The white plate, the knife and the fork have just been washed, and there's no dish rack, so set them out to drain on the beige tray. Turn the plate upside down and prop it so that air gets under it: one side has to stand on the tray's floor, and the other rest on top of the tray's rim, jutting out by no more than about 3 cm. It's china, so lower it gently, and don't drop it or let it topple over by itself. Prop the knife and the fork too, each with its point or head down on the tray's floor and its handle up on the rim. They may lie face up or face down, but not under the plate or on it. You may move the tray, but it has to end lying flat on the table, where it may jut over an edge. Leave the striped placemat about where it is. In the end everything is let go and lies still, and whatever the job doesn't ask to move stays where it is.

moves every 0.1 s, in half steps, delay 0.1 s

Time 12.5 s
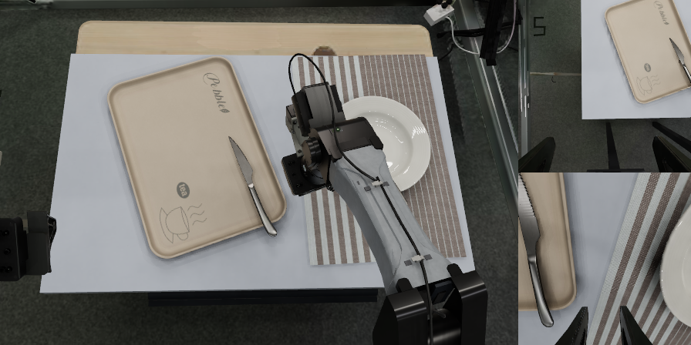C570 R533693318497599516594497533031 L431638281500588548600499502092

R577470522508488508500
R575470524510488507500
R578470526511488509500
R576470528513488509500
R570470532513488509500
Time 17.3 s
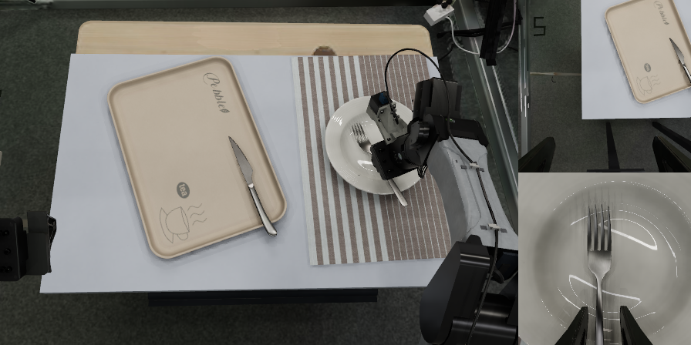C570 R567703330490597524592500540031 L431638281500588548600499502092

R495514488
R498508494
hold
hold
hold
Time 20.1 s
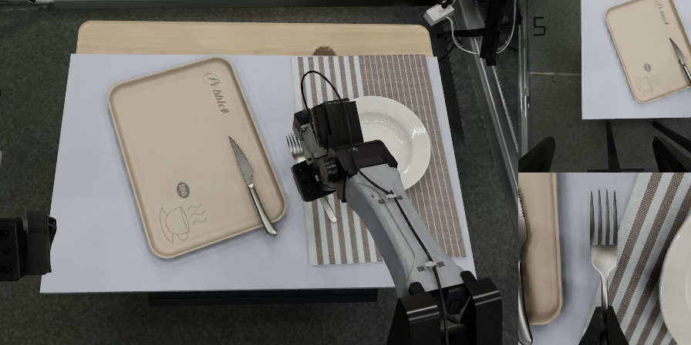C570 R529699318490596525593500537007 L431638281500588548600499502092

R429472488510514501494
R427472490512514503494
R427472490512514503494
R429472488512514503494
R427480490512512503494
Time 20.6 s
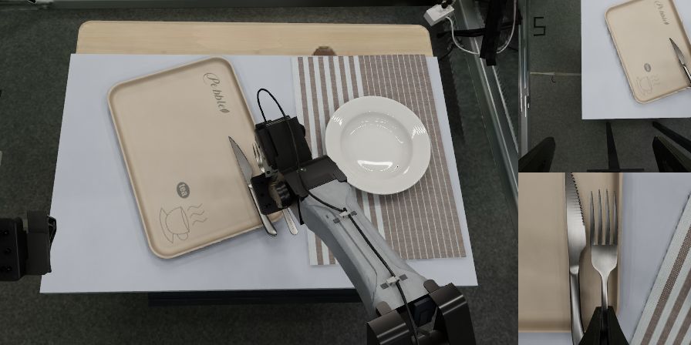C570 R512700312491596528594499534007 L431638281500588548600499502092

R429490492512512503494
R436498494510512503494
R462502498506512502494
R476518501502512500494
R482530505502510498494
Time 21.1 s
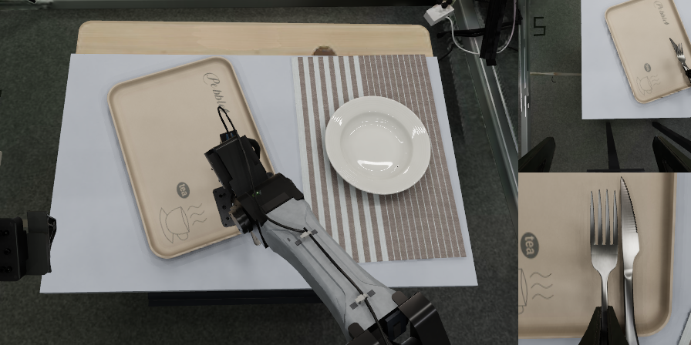C570 R499699309489594533595500531007 L431638281500588548600499502092

R480536505502508498494
R484530501
R494526504
R500524508
R503524510
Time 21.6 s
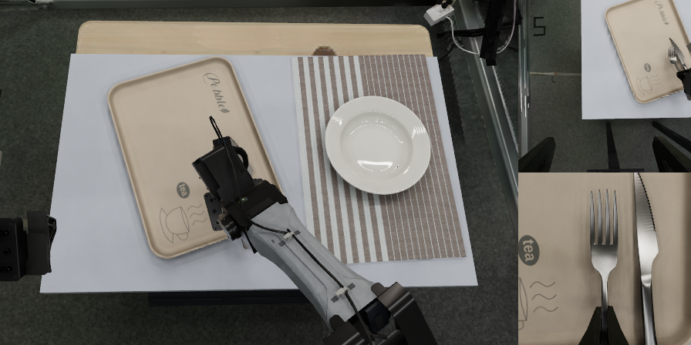C570 R496704309490593534596500529007 L431638281500588548600499502092

R504524508
R504524508
R505522510
R505520510
R504516508
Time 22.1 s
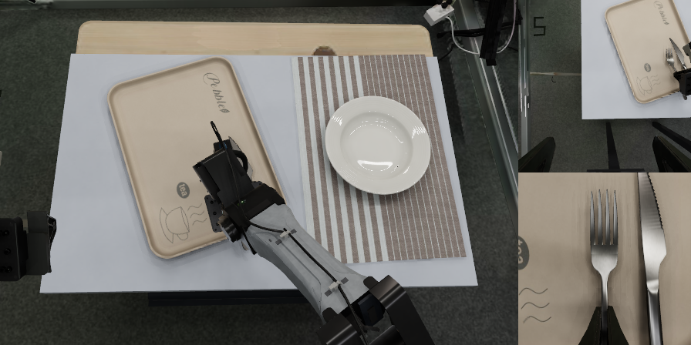C570 R496708309490593534596500528007 L431638281500588548600499502092

R504510508
R505506510
R503504510
R503504510
R503502510
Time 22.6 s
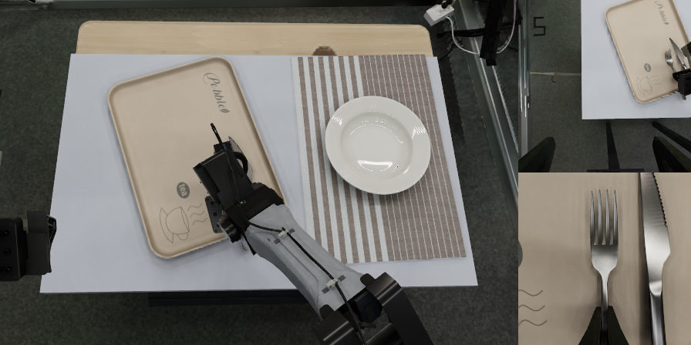C570 R496709309491594534596499528007 L431638281500588548600499502092

R503502510
R500500508
R498500508
R498500506
hold
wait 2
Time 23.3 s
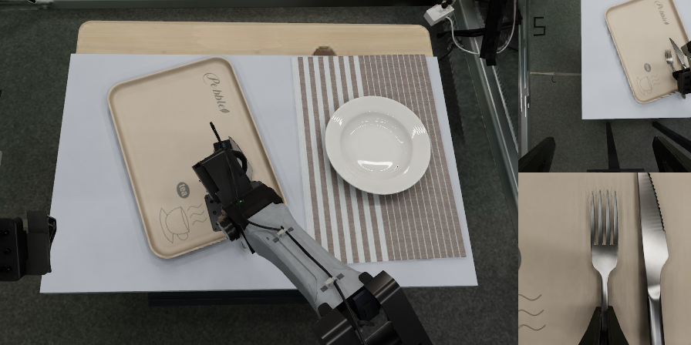C570 R496709310491593535596499528007 L431638281500588548600499502092

R500500500500500500519
R500500500500500500519
R500500500500500502513
R498500496
R496500496
R498500496
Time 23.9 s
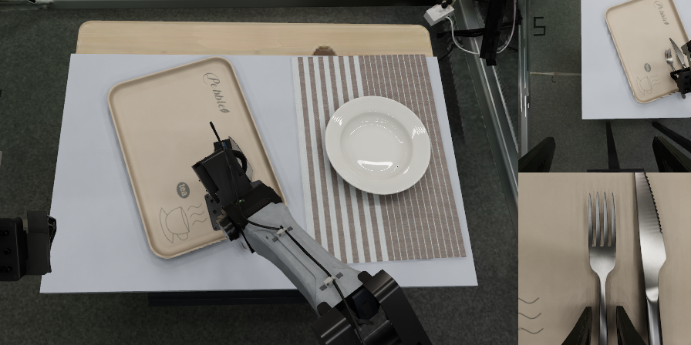C570 R496709310492593536596498528024 L431638281500588548600499502092

R494480498
R492460500
R498432494
R502406494
R522394491508502506509 L526512505504508506495
R534382494515504509509 L553522509509516512495
R548384493517506511505 L572532506509520518500
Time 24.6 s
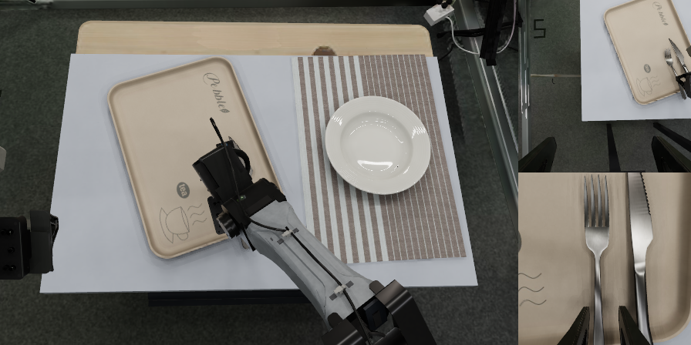C570 R499700306494595532596497527033 L435640283501587550600501496088

R565402484512508507505 L570530502511518519495
R577426472506508502500 L562530502511514519500
R578438467504508500500 L558530503511512519500
R557452475504504500500 L536522502507506516500
R557448475506504502500 L536522502509504516500
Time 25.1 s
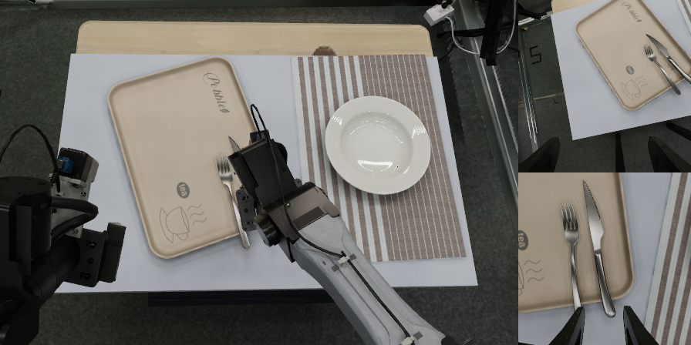C570 R512686304494593537598499519037 L452647284502583555597512479084

R564446470504506500500 L544522507511508517500
R576440464504508500500 L558528507513512519500
R557448475506504502500 L536520504509506516500
R557450473506504502509 L534522504511506517491
R562454468504504500509 L543522510513510517491
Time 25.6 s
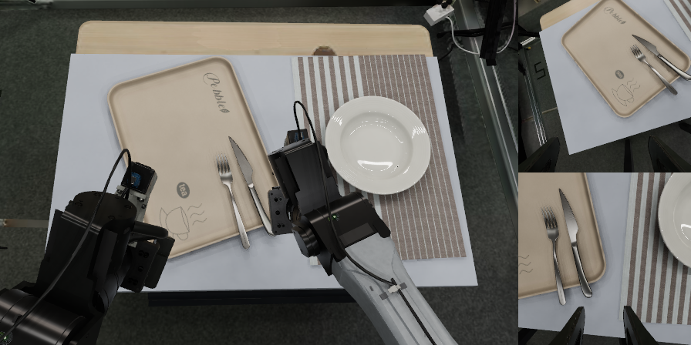C570 R523678301496592540599499513042 L463651286501579561593523470079

R574448464504506500500 L559530509513514519500
R554452471506504500500 L539524508509508518500
R554452471506502500500 L539528510507508520495
R558454467504504500500 L545532513509510520495
R572444466506506500500 L559538513511516521500
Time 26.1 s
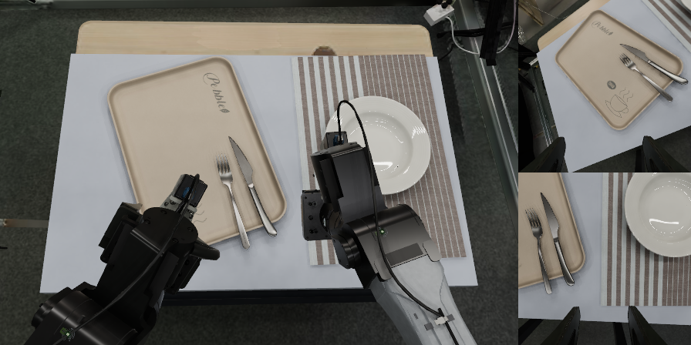C570 R536670297499592540600498506046 L476656287502574567586533461071

R551450473508502502500 L539532508507510520500
R549446475508502502508 L539530508509512522495
R555442473506502502508 L549528511513514521495
R567430472510504501500 L563536510511520525500
R545430483514502501500 L541534508507514524500
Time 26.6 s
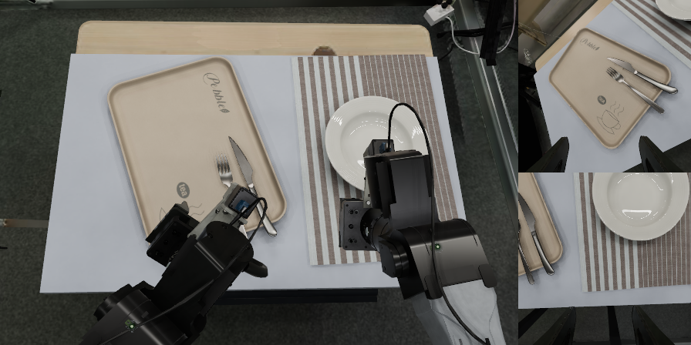C570 R549664292503592539600498498053 L489662289504570572578543454067

R543428482514500501505 L541532510509514524500
R551432477512502501505 L549530511511516523500
R565426474512504501500 L563538510511520525500
R545434479514500501500 L540534506507514524500
R543432480514498501505 L540532506509514524491
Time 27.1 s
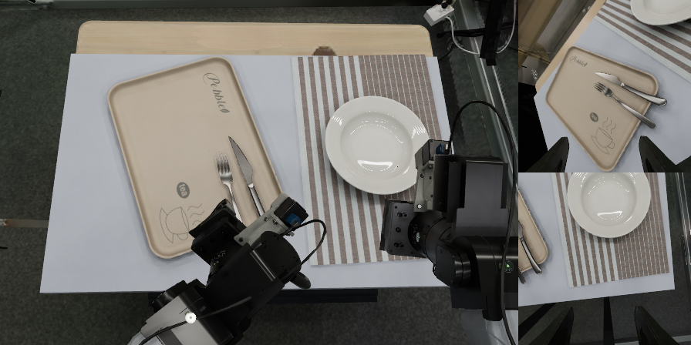C570 R562655289505591541600499490058 L501668291506566575566553447067

R547434473512500501505 L549530509513516523491
R560426471512502499500 L563538510513520525500
R541438478514498499500 L542536506507516524500
R539440478512498497500 L542532506509516524495
R545440473510498499500 L555526509513518521495
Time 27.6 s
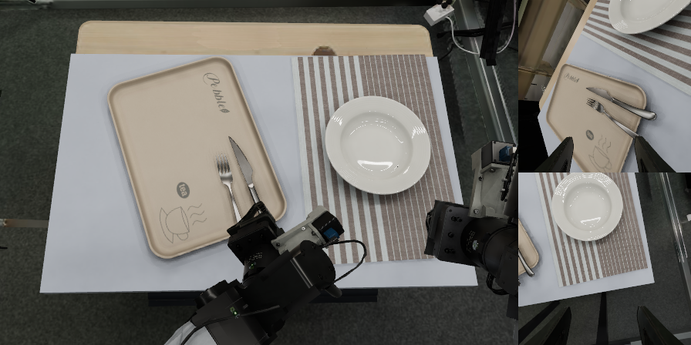C570 R573647285507590543599500485062 L512673293509562578555562444056

R559430473512502499500 L569532510513522525500
R539446482510498497500 L550526507509516524500
R511466489508492498500 L555516513513516521495
R494480492506490500500 L569504518517518517495
R494482492504494500500 L583508519519522519500
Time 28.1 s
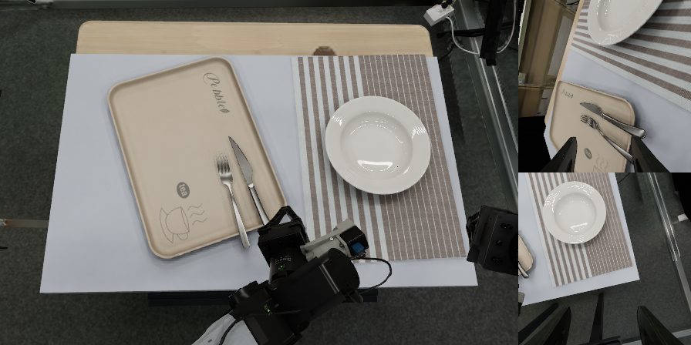C570 R581640283509589546598500481062 L524681295512558580539571442050

R494484492504494500500 L583520515517524523495
R494482492504496500500 L583522515517526523495
R494482492506496500500 L583520515517526523500
R496484494506498498500 L585520515517526525500
R496488494 L587522513517526525500
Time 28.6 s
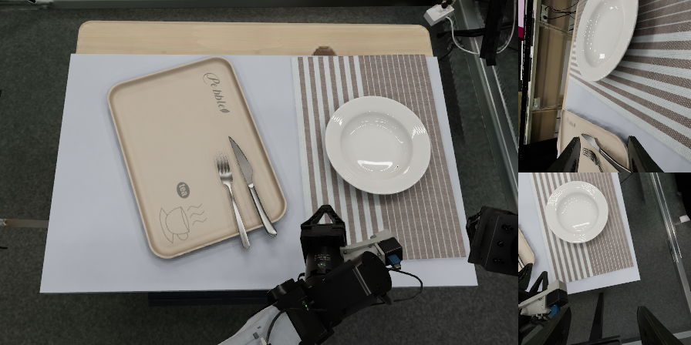C570 R581640283507589546599501483062 L540688298520553582520580443045

R498490494 L583520513515524523500
R498492496 L559512509513518517500
R500496498 L551506509513514513491
L550504507511514511491
L550506507511512509500
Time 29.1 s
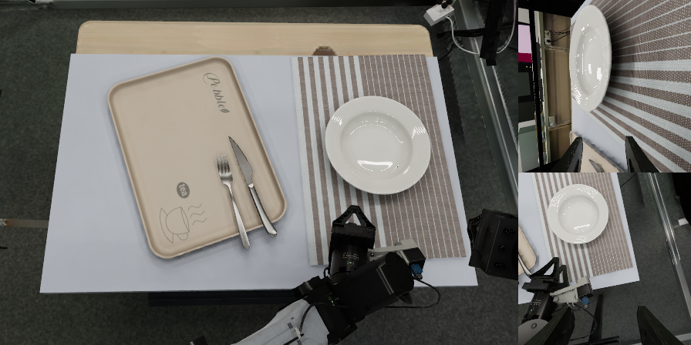C570 R581638282508588547599500483062 L551693300524550583505585447037

L544508503509512510500
L538506504506510508500
L536502504506508506500
L536500502506508504500
L534502500506508504500
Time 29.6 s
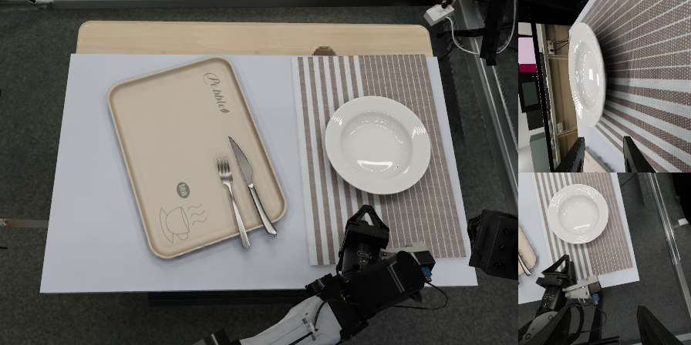C570 R581638282508588547599500483062 L556695301526549583497586450037

L534504500506508504500
L532502500504508502500
L526500501504506502500
L522498499
L522496499
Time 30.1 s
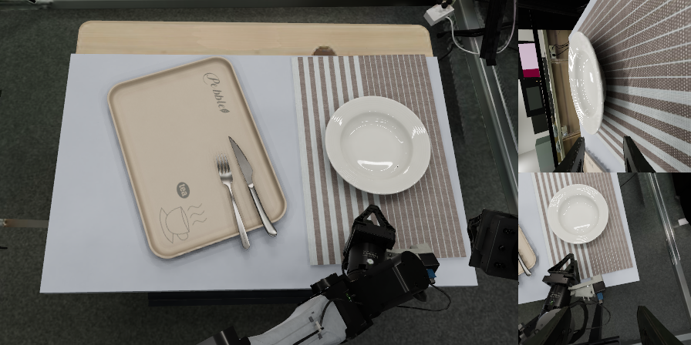C570 R581638282508588547599500483062 L558696301527548583493587452037

L520498497
L520498497
L518498497
L514498497
L508498500
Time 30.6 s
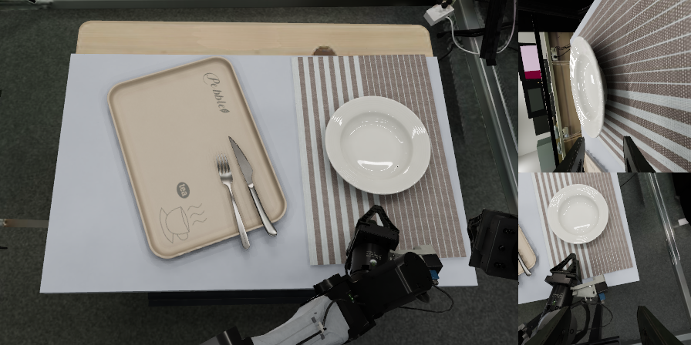C570 R581638282508588547599500483062 L560696301528548583493588452037

L504498500
hold
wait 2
L506512528
L507522550
L505530560
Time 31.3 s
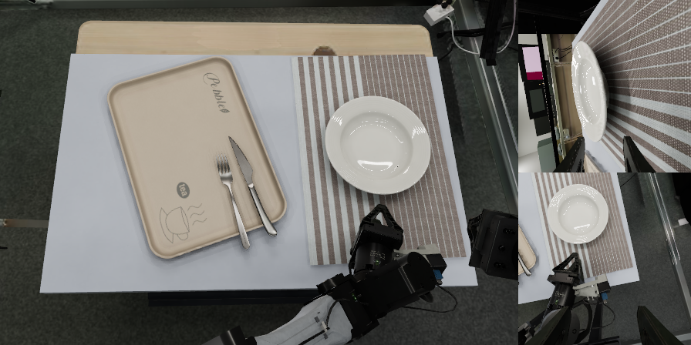C570 R581638282508588547599500483062 L563696302530546584494588453037

L494530562
L491518549
L496510538502500498494
L502508532504500498494
L500512530
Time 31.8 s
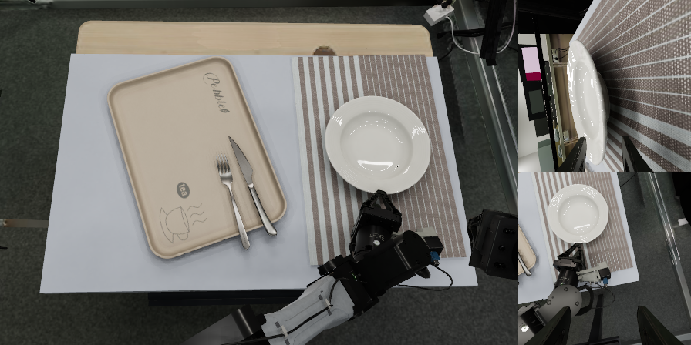C570 R581638282508588547599500483062 L565700310530545584494589454032

L494518530
L492514531
L492510531502498500500
L492508529
L492510529
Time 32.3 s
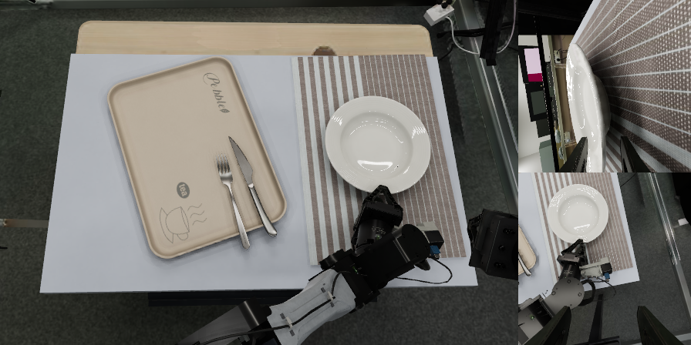C570 R581638282508588547599500483062 L566703314530544585494589456032

L491508523
L489506519
L489502515
L489502515
L489502515
L487502515
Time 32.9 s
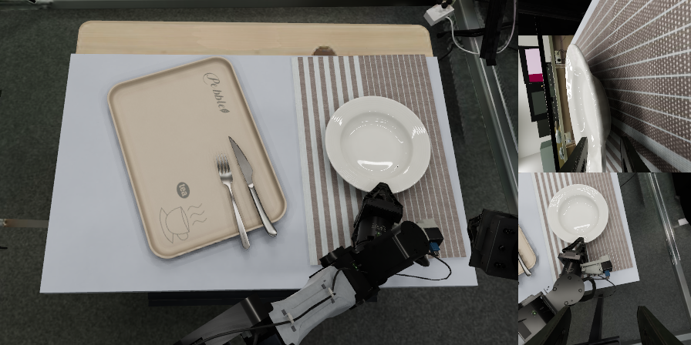C570 R581638282508588547599500483062 L566704315530544585494589456032

L489504513
L492504506
hold
hold
hold
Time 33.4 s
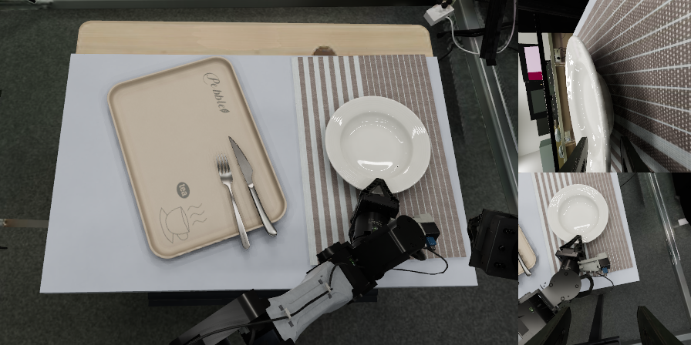C570 R581638282508588547599500483062 L565704317529544585494589455032

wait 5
L500500502506500500482
L500500504510500499482
L498504502508500502477
L492510498504500506485
L490506497502498504494
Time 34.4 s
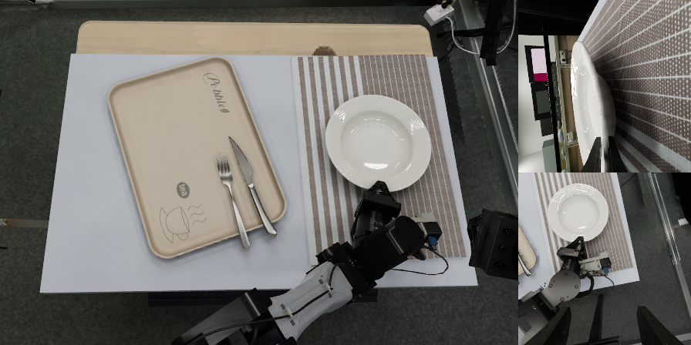C570 R581638282508588547599500483062 L566702318531540586496591460007

L490510495500498506494
L490512495500498504494
L490478497502498504494
L490446499
L478420501504500504494
